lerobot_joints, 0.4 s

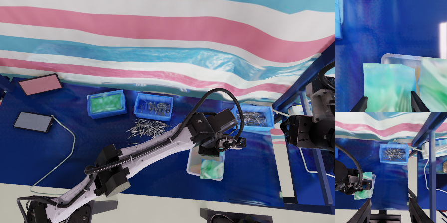R joints -13 77 100 -86 -6 -12, 268 -353 306, 47 1 -88, 2 -100 1, 52. L joints -59 152 145 -64 11 33, 273 -208 45, 1 -38 -92, -100 7 -4, 50. Camera 88 -52 763, 40 3 -92, 8 -100 0
{"right_j1.pos": -12.6, "right_j2.pos": 76.8, "right_j3.pos": 99.6, "right_j4.pos": -85.9, "right_j5.pos": -5.7, "right_j6.pos": -12.4, "right_grip.pos": 56, "left_j1.pos": -59.4, "left_j2.pos": 152.1, "left_j3.pos": 145.3, "left_j4.pos": -63.8, "left_j5.pos": 11.2, "left_j6.pos": 33.3, "left_grip.pos": 55}

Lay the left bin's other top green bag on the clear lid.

{"right_j1.pos": -12.6, "right_j2.pos": 76.8, "right_j3.pos": 99.6, "right_j4.pos": -85.9, "right_j5.pos": -5.7, "right_j6.pos": -12.4, "right_grip.pos": 55, "left_j1.pos": -60.2, "left_j2.pos": 155.2, "left_j3.pos": 146.1, "left_j4.pos": -62.7, "left_j5.pos": 13.6, "left_j6.pos": 35.5, "left_grip.pos": 9}
